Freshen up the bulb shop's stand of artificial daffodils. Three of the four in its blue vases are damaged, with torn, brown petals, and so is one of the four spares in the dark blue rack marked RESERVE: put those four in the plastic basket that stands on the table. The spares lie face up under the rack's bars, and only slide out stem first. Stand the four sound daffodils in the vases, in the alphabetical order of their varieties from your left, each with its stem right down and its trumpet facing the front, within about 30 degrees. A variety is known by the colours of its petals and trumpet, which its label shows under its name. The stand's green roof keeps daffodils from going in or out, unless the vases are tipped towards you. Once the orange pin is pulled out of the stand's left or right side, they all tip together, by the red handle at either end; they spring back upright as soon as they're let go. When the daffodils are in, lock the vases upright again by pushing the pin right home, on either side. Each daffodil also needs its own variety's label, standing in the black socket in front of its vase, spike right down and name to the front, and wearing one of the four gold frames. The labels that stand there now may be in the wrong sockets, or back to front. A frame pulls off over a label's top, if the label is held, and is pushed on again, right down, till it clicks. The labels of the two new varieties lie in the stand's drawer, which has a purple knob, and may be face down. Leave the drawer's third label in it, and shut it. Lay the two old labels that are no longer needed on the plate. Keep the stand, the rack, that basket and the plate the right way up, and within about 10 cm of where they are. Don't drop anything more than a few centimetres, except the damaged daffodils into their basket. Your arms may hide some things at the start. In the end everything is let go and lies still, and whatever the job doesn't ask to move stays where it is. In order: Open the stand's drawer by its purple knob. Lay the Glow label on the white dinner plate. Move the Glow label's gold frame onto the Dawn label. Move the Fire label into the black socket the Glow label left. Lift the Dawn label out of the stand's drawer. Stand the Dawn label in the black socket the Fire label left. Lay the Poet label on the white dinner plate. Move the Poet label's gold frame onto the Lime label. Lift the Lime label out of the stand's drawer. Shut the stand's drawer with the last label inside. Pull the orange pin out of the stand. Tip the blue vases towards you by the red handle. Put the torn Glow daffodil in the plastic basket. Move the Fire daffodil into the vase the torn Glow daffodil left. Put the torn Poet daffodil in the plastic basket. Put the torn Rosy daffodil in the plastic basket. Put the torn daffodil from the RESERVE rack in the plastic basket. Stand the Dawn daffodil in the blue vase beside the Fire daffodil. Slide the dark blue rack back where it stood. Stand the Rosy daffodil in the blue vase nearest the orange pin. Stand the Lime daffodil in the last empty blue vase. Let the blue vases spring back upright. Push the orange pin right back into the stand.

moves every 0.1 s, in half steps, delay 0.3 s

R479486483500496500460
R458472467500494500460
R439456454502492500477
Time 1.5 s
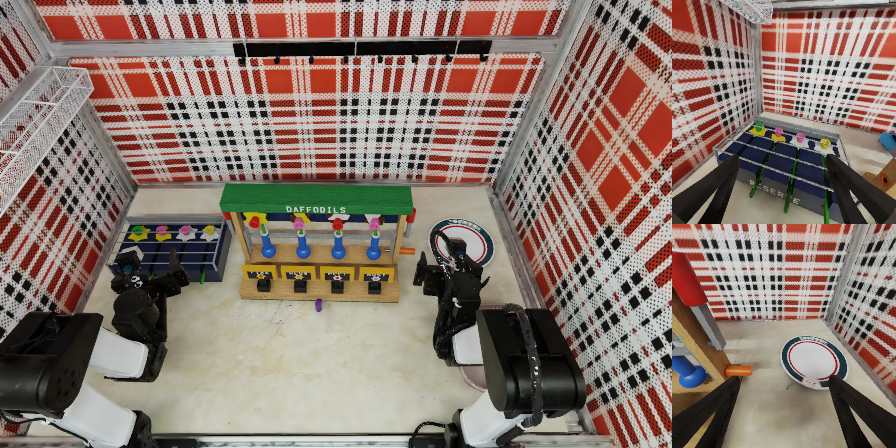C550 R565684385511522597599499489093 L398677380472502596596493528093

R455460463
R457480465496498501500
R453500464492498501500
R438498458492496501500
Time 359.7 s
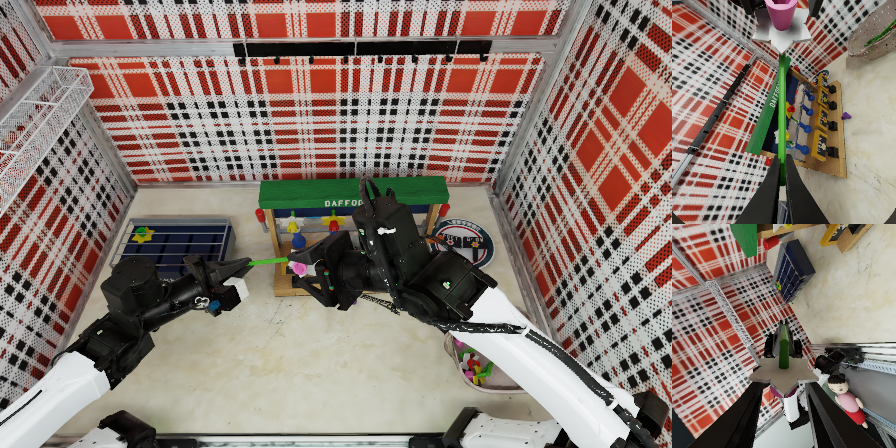C550 R486629339418548532528581449024 L462645355577516562525582448007

R500500500500500500478
L498500500500500500524
L500500500500500500524
L500500500500500500518
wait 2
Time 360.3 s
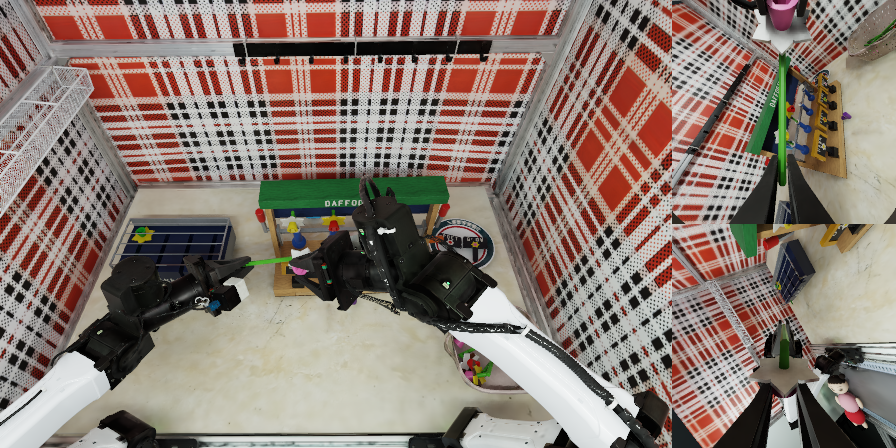C550 R486629339419548532528581449023 L462645355577516562525582448029

hold
L471504497
L444510495498498500500
L444512518486500498505
L465520534469508499505
R520526509519504482490 L492526570451512496500
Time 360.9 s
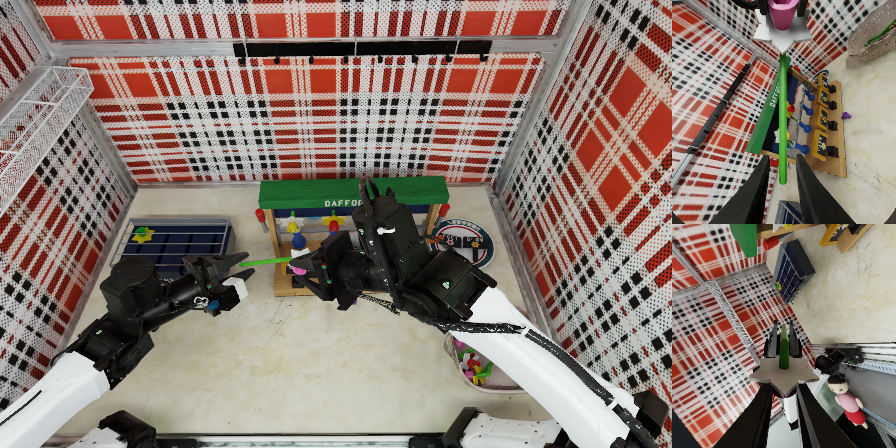C550 R486629339419548532528581449023 L458644356576515564527582449030

R540550519539506465490 L508524594440514492500
R560566530554508450490 L510534602435514489500
R573558536565508444490 L505540597434512485500
R583550542566506438490 L498548592438510482500
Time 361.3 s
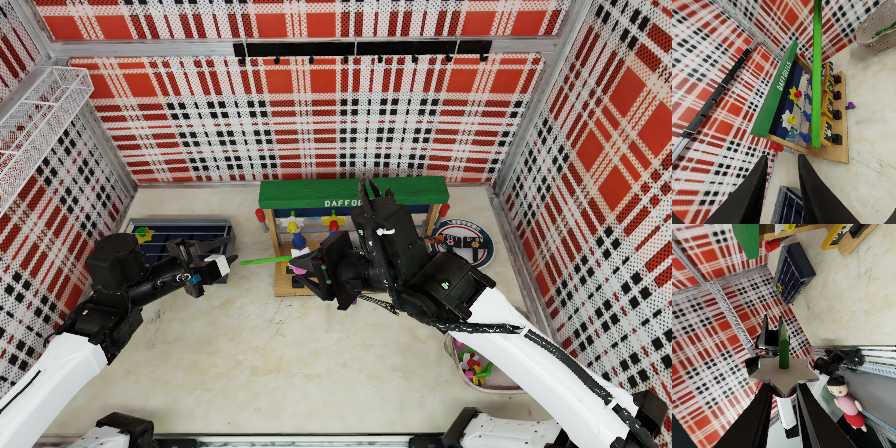C550 R487633340422551536532582453023 L453646369575526560527572436034

R586548550566506434490 L493558587436508481500
R590544560563504428490 L488570581435506479500
R594546563558504425490 L485576580437504478500
R599540570553502422490 L491554542454504482500
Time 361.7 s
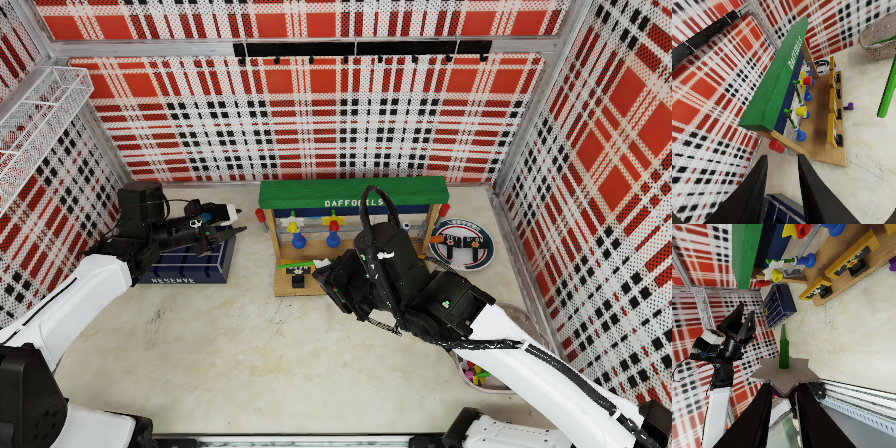C550 R498644345439560552556579475023 L453652389578538549529548417034

R604536571551500418490 L499532508469504487500
R606532573544498417490 L505508481482506489500
R604530573540496414490 L505494483490506492500
R604528573532496413490 L504494487493506493500
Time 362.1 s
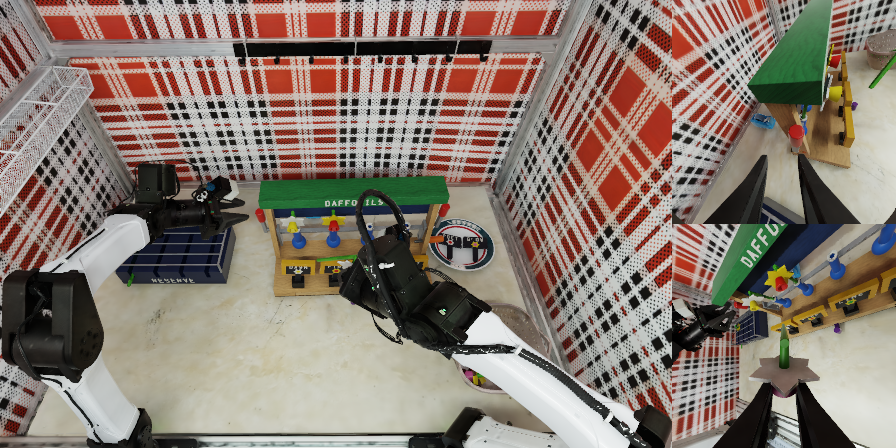C550 R511655353463565566582556491023 L450663401580544541532526409034

R604530573527496410490 L504494489495504493500
R574518552519496434490 L503496491495504495500
R544502531513498459490 L499500494
R517486517511498482490
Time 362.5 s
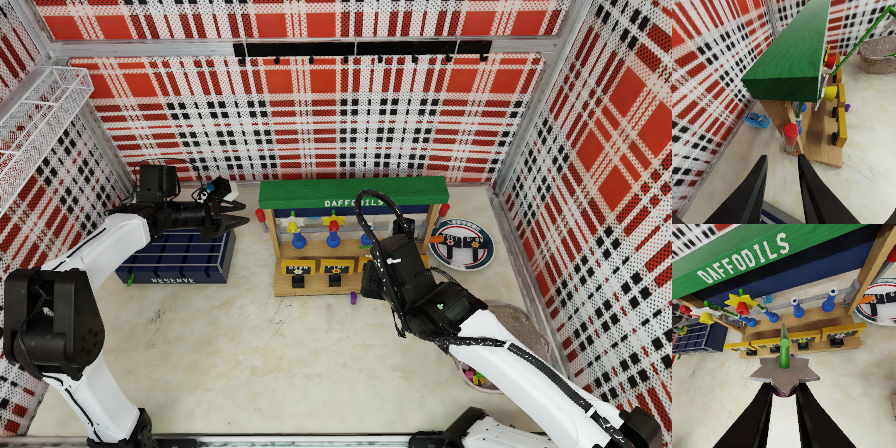C550 R526662363489565575598518499023 L451662399582543538531523408034

R510484512509500492490
R510488510507502495490
R510490508506502497490
R507492507
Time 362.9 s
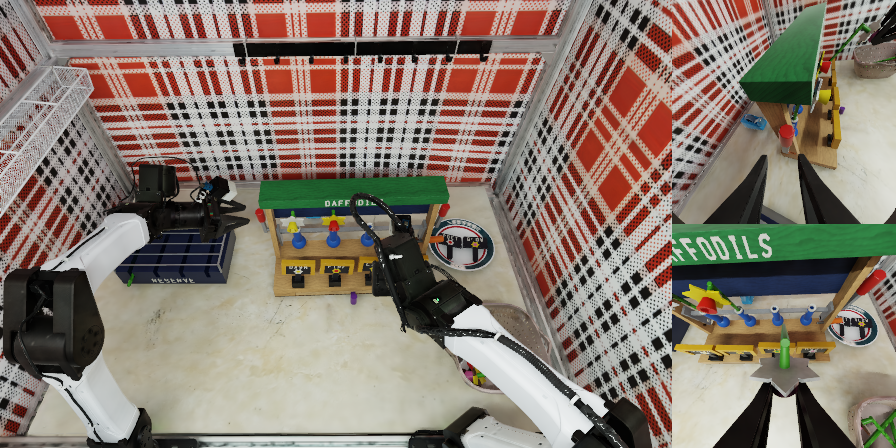C550 R531663366497563578600502502023 L451662398583542537531520407034

R505496505
R504498501
hold
hold
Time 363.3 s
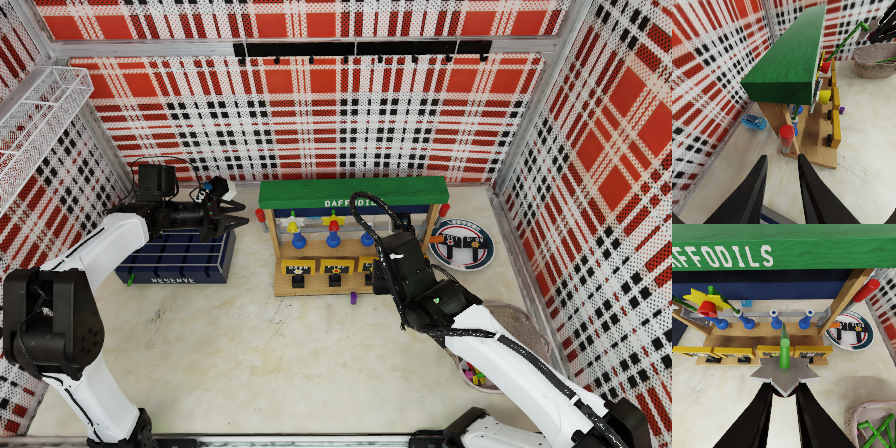C550 R531662367498561579600500502023 L451662398583542537531520407034

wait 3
L515508504500502500500
L527512505500506502500
L536516506500508502500
L538514506500508502500
L535512502500508502500
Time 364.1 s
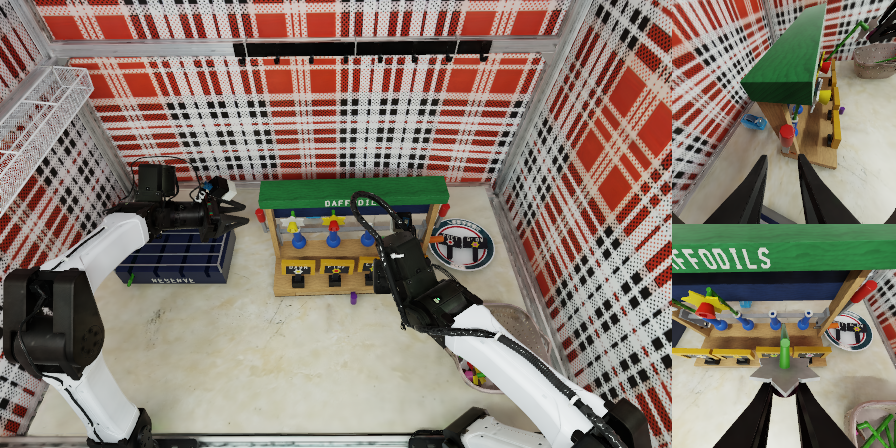C550 R532662367498561579600500502023 L451663399583542536531520407034

L525506504
L521506504
L521510504
L525512504500504502500
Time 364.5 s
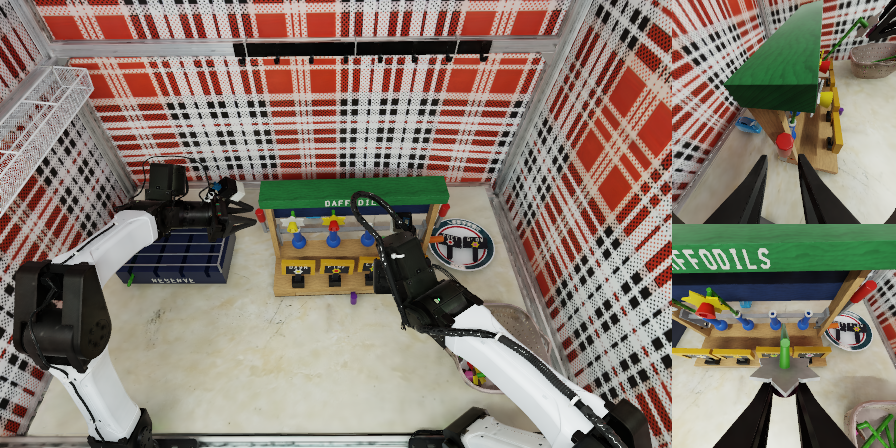C550 R532662367498561579600500502023 L455664400584542533527519406034

L526512508
L522510508500504502500
L517506505
L513504502
